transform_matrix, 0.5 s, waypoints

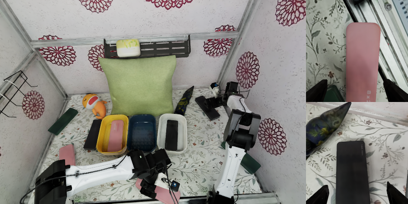R 560 -458 72, 61 19 -77, 29 -96 -1, 85. L 100 -73 84, -11 -28 -95, -88 48 -4, 86. Camera -60 -60 832, 65 -2 -76, -6 -100 -3
right matrix: 0.736 0.286 0.613 0.560 0.215 -0.958 0.189 -0.458 0.642 -0.008 -0.767 0.072; gripper: 0.085
left matrix: -0.466 -0.878 -0.110 0.100 -0.832 0.477 -0.285 -0.073 0.302 -0.041 -0.952 0.084; gripper: 0.086

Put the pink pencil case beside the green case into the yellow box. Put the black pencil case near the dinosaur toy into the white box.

right matrix: 0.731 0.305 0.610 0.561 0.223 -0.952 0.209 -0.454 0.645 -0.017 -0.764 0.069; gripper: 0.086
left matrix: -0.471 -0.869 -0.154 0.092 -0.834 0.495 -0.243 -0.065 0.287 0.014 -0.958 0.067
